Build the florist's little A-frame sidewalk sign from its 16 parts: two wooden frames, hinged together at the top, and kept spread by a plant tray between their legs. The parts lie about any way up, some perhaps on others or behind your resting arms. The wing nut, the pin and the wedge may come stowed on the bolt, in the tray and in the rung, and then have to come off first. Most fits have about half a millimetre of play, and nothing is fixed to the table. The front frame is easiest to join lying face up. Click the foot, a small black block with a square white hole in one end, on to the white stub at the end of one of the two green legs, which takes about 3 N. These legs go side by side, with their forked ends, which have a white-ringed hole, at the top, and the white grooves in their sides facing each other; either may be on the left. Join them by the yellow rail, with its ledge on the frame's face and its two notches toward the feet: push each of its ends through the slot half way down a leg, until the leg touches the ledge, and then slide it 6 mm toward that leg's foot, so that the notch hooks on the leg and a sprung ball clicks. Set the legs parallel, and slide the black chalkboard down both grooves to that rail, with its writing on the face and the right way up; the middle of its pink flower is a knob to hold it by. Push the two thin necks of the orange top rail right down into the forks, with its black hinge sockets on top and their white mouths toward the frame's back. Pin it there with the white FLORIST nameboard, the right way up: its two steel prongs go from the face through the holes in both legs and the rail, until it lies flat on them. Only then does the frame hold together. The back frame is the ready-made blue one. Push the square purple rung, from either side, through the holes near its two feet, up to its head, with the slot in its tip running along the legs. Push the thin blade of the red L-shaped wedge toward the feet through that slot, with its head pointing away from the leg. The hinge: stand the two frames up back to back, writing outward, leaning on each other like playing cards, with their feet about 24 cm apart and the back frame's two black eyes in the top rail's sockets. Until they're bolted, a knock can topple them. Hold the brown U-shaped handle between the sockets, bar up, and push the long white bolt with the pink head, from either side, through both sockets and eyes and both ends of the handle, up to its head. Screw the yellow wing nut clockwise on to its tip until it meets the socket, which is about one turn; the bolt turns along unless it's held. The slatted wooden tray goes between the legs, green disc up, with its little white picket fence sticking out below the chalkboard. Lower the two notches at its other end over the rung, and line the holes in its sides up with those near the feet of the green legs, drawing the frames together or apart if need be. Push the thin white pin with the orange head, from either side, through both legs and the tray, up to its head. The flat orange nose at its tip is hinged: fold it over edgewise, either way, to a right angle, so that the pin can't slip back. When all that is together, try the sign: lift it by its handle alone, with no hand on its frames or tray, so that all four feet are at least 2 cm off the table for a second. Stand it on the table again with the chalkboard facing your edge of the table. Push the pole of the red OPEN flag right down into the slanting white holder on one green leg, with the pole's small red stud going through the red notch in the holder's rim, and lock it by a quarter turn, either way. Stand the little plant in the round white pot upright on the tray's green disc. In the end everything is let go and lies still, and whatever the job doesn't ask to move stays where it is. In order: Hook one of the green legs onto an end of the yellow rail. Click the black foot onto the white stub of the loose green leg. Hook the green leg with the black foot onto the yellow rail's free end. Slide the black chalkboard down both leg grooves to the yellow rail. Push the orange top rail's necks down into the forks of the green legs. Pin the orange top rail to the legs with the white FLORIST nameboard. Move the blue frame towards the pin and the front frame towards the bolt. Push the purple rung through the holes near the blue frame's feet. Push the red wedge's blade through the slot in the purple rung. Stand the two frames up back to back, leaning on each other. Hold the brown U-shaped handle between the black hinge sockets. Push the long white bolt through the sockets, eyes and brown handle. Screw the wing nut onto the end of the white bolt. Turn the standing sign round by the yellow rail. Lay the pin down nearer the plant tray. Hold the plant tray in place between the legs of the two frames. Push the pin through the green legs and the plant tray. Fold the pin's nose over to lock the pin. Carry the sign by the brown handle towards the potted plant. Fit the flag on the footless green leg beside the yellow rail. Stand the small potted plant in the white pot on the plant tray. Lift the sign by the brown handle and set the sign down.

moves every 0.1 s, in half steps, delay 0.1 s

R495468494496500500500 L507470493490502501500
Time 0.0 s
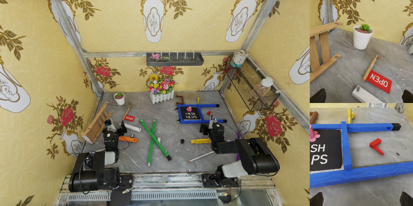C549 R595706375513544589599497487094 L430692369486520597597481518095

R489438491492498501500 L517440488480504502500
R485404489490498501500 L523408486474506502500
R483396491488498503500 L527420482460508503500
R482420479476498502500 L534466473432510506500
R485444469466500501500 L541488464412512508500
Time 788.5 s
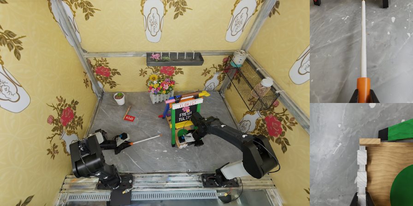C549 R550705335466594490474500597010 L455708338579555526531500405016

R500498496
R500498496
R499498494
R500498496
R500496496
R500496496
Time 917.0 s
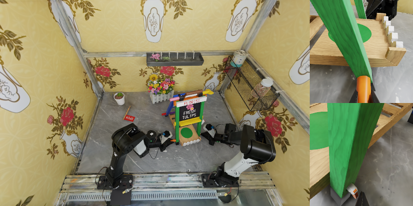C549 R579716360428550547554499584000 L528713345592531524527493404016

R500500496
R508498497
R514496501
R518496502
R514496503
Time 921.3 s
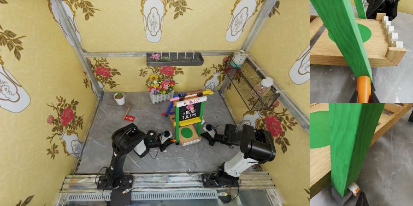C549 R579717359428550548555499584000 L528713345592531524527493404016

R496502496
R496500496
R496500496
R496500496
R497500494
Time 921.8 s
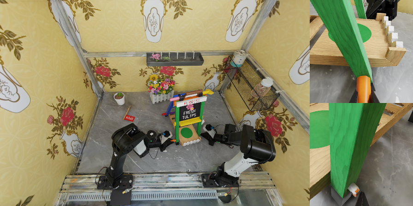C549 R579717359428550548555499584000 L528713345592531524527493404016

R498500496
R498500496
R498500496
R498500496
R498500496
R495500494
R494500495
R491500493
R489500493
R489502493
R489502493
R489502493
R489500493
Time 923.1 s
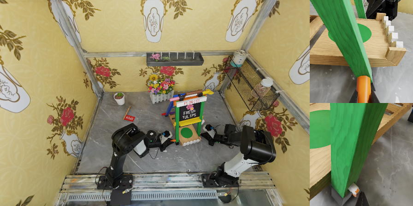C549 R579717359429551549555498583000 L528713345592531524527493404016

R489500493
R489500493
R491500493
R491500493
R491500493
R491500493
R491500493
R491500493
R491500493
R507496483498500502500 L496500498500500500518
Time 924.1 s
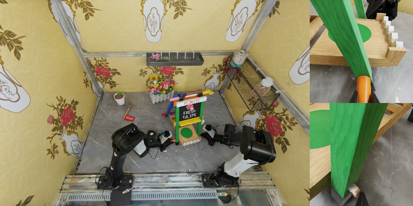C549 R579717359429551549556498583000 L528713345592531524527493404016

R524490474 L494502497500500500518
R542466470507498491500 L474490496504500498510
R558442477518496480500 L458466500509500491500
R559396487535488461500 L437436518510490495500
R556364493547480444500 L427402538512482497500
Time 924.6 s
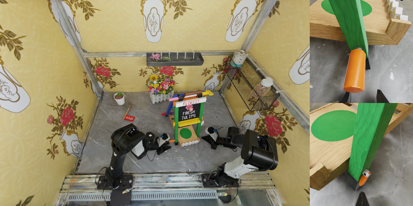C549 R580712351427551546553500585000 L521720340588542521529486405033

R545344488552476433500 L422370567510470505500
R540342480552476425500 L415370580503462516500
R526348480552482427500 L400404595492458529500
R517350483556488431500 L391434606483456536500
R505358492557494439500 L378472617477458538500
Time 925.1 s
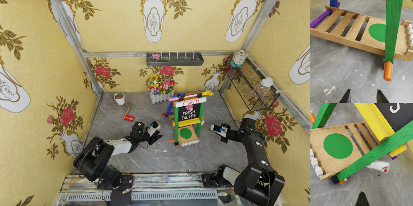C549 R582679348437554556531452582000 L504698354579547539550488414033

R498364502560498447500 L372492616475462536500
R495354514566504450500 L370492622481464534500
R496340524574508451500 L373490628485468533500
R485330539585514459514 L375480631489468533500
R479322554592520468509 L373474637491470533500
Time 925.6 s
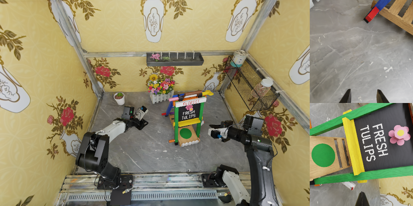C549 R572654342441547566504420560001 L478698376554572544574485434033

R468332573595528486516 L375478633491468533500
R466330589600536501508 L375486629489468533500
R473340603595542512516 L385510610485468533500
R483338610588546518510 L392526600483468534500
R502348614572548522510 L401544585481468534500
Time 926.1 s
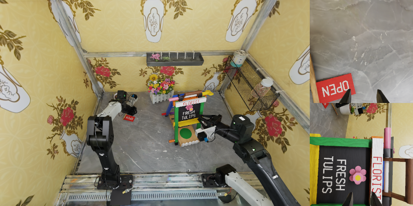C549 R552639347436524573490403523026 L456699399530587539588492452033

R512364609560544523506 L405552583481468534500
R527380578548538520500 L410550578483466532500
R538388549542532520500 L412544574485468531500
R543392528538528519500 L434520554494476523500
R544392520538526519500 L455498538503484514500
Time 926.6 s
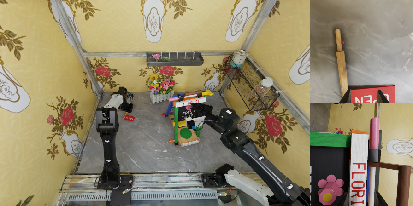C549 R547636361443514581493401512034 L444712410509597524594499466033

R544400518534524517500 L472482525509488509500
R542404518531524515500 L479474534517492507500
R537410515529522516500 L482472542518494504500
R531420511527518514500 L484472544520494504500
R523442508521512510500 L486472541520496502500
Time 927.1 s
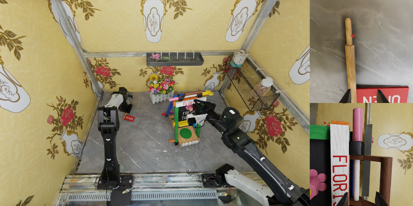C549 R550628362447505585497400504034 L440715410503598518596503471033

R512462505515508507500 L489482533516496503500
R504476502508502505500 L494486523510498501500
R500488500 L497488514508500499500
R496496500 L501490508
R496502500
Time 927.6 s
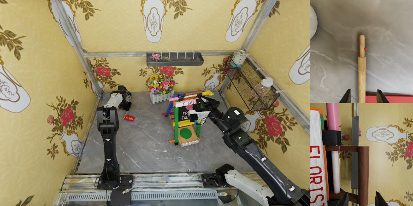C549 R552622363452495588501400495034 L438713415501597526596506473033

R496506500 L502498498
R496506500 L504498496
R496506500 L504498496
R496506500 L504498496
R496506500 L504500496
R498506500 L502500496
R498504500 L502500496
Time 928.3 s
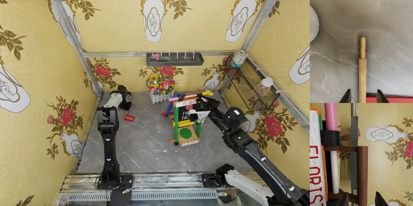C549 R552622363452495587502400495034 L438712415501596526596506474033

R498504500 L502500496
R498504500 L500500496
R489502515500502498500 L498512504
R482498528500504498500 L499520512500500502500
R484494527502506500500 L497522516
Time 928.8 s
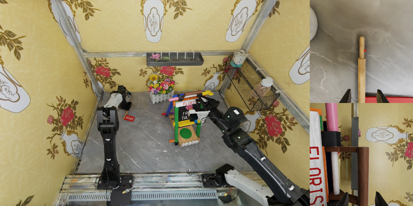C549 R552622364451496587501400496034 L438713415502597526596506473033

R486488527504506500500 L498528518
R492490523506508499500 L498534520
R495478516508508501500 L498540520
R495476514508506501500 L498542518
R495480514508506501500 L497546516
